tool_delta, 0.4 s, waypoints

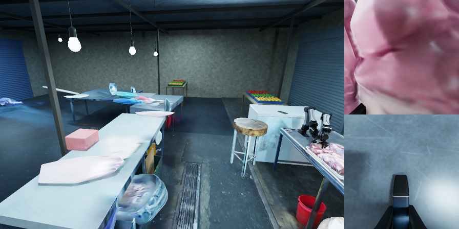R 2000 1067 2228, 53 84 -10, -19 0 -98, 21. L 1743 1010 1873, -8 100 -1, -10 0 100, 65. Camera 1082, 0 30 95, 100 0 0

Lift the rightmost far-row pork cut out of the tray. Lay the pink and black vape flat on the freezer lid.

R511498481500500501479 L502500483500500500460
